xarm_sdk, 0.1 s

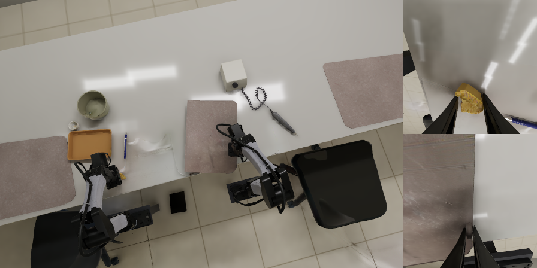R 197 -282 18, -2 -1 -100, -28 -96 1, 10. L 219 328 14, -2 -1 -100, 99 14 -2, 38. Camera 74 -56 1243, 21 -6 -98, -25 -97 1
right.set_servo_cartesian([197.3, -282.3, 18.2, 179.5, 0.8, -16.1])
right.set_gripper_position(95)
left.set_servo_cartesian([219.1, 327.6, 13.9, -178.9, 0.5, 98.1])
left.set_gripper_position(349)

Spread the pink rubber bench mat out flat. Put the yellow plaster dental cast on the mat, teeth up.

right.set_gripper_position(0)
left.set_servo_cartesian([221.1, 327.8, 17.8, -179.4, 0.5, 97.5])
left.set_gripper_position(0)
